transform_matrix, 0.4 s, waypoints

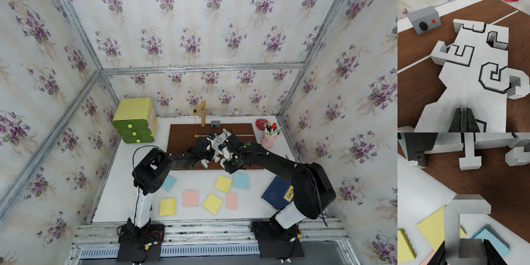R 278 -122 90, 21 16 -96, 56 -83 -2, 38. L 424 -38 54, 66 -49 -57, -60 -80 0, 7. Camera -124 35 866, 64 0 -77, -2 -100 -2
right matrix: 0.803 0.559 0.207 0.278 0.535 -0.829 0.163 -0.122 0.263 -0.020 -0.965 0.090; gripper: 0.038
left matrix: 0.460 -0.599 0.655 0.424 -0.343 -0.801 -0.491 -0.038 0.819 0.001 -0.574 0.054; gripper: 0.007

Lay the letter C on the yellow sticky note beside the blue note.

right matrix: 0.859 0.460 0.225 0.218 0.443 -0.888 0.125 -0.107 0.257 -0.008 -0.966 0.073; gripper: 0.031
left matrix: 0.461 -0.599 0.655 0.424 -0.343 -0.801 -0.491 -0.039 0.819 0.002 -0.574 0.054; gripper: 0.006
